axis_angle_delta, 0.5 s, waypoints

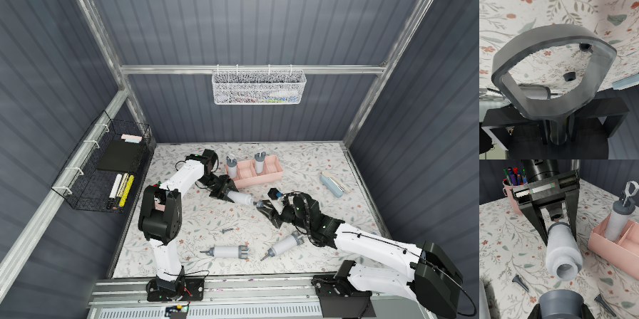R 239 -19 190, 52 76 -38, 83 -56 1, 31. L 313 90 138, -17 -70 -70, 88 -43 21, 43. Camera -127 74 900, 64 -1 -77, -2 -100 0

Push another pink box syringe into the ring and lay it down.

right position: -0.4 0.0 -0.6; rotation: -0.46 0.73 0.50 2.2; gripper: 2.0
left position: -1.0 -0.4 1.3; rotation: -0.99 0.10 -0.04 1.3; gripper: 2.8
